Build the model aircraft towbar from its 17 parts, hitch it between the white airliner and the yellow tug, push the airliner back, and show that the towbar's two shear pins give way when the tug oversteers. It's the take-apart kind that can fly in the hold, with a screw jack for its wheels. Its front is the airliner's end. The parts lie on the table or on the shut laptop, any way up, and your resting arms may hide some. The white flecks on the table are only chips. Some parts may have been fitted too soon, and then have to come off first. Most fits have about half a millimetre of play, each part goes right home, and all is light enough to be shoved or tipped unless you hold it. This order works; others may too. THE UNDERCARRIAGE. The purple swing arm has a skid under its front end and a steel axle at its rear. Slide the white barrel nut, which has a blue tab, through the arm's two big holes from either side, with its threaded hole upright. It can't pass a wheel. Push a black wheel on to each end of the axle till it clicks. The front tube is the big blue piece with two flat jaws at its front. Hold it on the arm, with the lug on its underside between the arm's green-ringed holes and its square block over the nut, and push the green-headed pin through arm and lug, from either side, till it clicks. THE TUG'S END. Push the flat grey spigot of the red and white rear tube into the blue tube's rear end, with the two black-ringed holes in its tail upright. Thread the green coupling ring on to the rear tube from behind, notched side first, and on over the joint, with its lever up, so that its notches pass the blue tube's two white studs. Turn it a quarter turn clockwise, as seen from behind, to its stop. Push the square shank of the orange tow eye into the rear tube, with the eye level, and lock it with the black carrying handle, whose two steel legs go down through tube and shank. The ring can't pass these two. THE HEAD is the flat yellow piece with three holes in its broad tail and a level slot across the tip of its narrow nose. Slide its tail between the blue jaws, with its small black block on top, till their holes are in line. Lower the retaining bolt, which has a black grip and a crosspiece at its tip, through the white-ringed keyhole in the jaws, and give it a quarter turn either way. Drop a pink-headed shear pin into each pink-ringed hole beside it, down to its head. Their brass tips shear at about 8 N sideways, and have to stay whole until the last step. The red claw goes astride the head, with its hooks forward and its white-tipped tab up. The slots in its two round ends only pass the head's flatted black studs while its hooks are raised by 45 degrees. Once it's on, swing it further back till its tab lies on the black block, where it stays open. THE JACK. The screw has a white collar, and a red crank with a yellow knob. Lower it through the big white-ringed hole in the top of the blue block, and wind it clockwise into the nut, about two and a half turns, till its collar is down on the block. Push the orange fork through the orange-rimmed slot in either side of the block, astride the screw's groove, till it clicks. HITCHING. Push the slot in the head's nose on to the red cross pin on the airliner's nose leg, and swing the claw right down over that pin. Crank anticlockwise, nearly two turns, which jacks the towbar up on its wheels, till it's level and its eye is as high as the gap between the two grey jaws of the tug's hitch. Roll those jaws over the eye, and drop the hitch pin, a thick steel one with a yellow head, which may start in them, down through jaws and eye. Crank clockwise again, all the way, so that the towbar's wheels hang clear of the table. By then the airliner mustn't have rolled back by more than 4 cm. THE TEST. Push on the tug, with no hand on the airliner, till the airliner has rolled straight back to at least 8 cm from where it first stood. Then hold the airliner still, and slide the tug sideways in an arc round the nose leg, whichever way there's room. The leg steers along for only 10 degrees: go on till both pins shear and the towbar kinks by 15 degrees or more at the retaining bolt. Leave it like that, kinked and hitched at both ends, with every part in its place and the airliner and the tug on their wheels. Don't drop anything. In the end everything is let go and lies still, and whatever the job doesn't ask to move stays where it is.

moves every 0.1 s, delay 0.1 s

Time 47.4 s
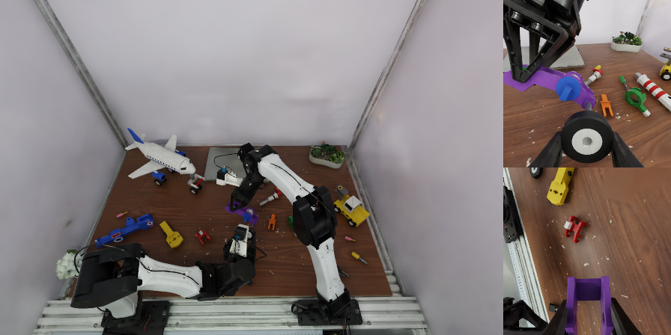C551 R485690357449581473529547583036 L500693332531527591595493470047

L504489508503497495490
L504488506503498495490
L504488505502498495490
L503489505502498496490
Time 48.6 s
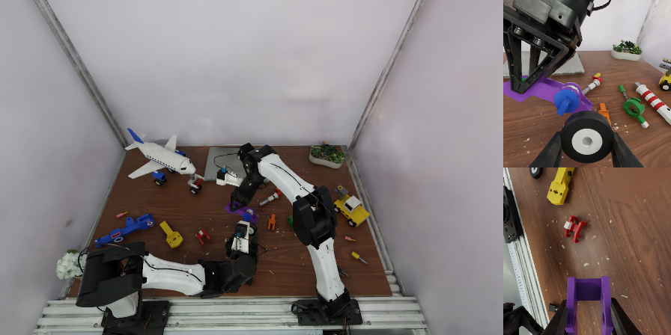C551 R485690357449581473529547583036 L501690335530523593595490472047

hold
L499503500
L499506501
L500507503
L501507505
L502504503
L502501501
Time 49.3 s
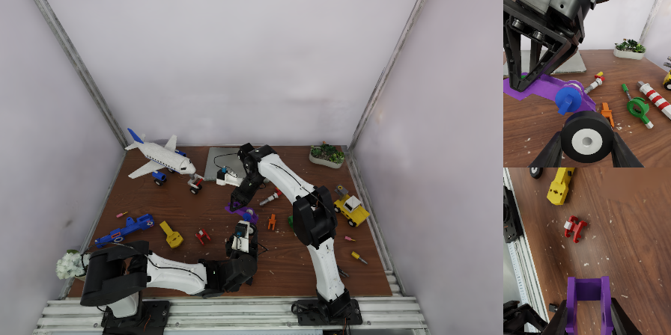C551 R485690357449581473529547583036 L501692336528523593596491473047

L503499499
L503499499
L503499499
L503500498
L503500498
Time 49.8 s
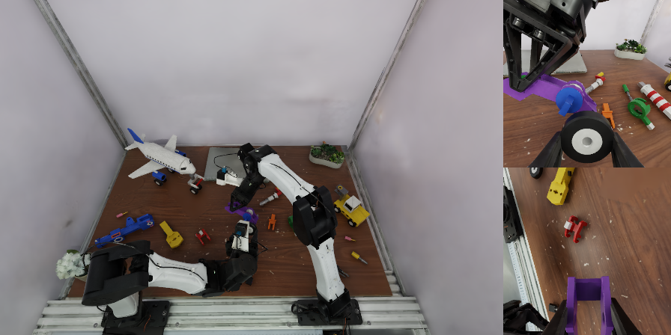C551 R485690357449581473529547583036 L501692336528523593596490474047

L502500499
L502501499
hold
hold
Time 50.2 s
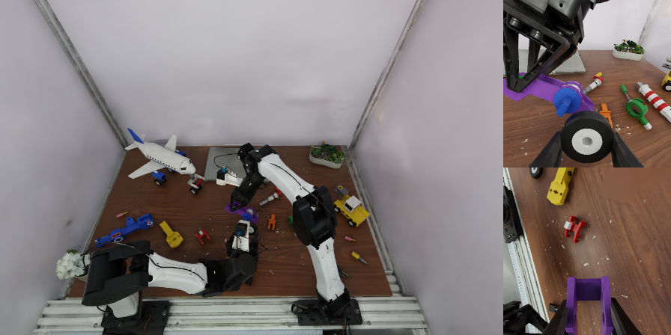C551 R485690357449581473529547583036 L501692336529523593596489473047

hold
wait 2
L499501501
L500502502499500499490
L500502503
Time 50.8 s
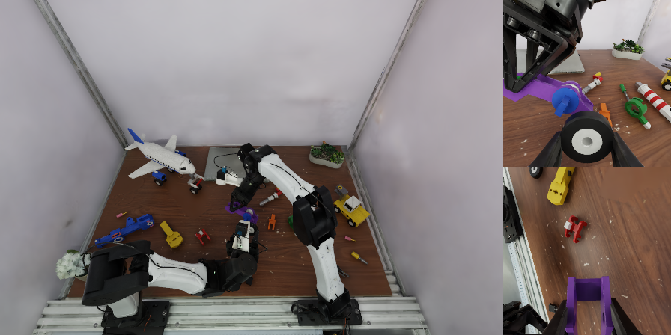C551 R485690357449581473529547583036 L502692336530523593595489472047

L500503504
L501503505
L502503505
L502503506
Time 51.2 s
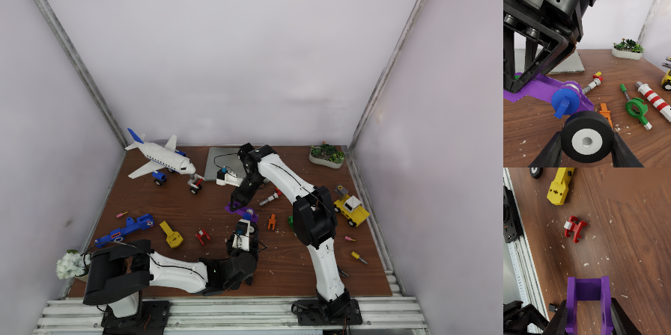C551 R485690357449581473529546584036 L502693337530523593595489472047

L503504507
L504505508
L504505509
R499499498 L504506510
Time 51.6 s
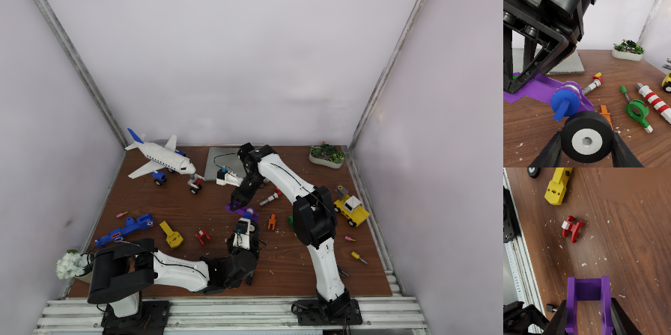C551 R486690358449582474530545584036 L502693339530523593595488472047

R499499497 L504506510
R498499495497500500490 L503506508
R498499494497500500490 L502504505
R498500495 L500503502
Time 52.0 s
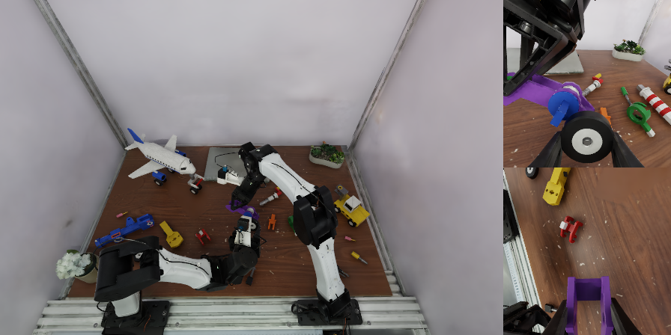C551 R486690358449582475530545584036 L503694341530523593595487472047

R498501497 L500504502
R498501498 L499504502
L499504502
L499503502
